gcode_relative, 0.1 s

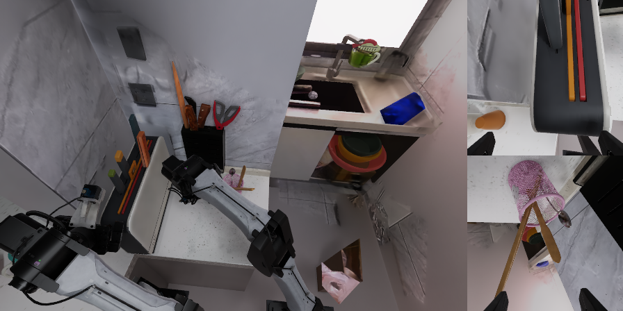R 341 49 215, 59 -40 -71, 78 52 35, 63. L 135 338 291, 64 19 -75, 6 -98 -20, 95. Camera -50 -3 851, 62 3 -78, 9 -100 3

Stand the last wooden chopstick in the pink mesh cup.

T1 G91 G1 X0.0 Y0.0 Z0.0 A0.0 B0.0 C0.0 S63.8
T2 G91 G1 X-0.5 Y-0.4 Z0.2
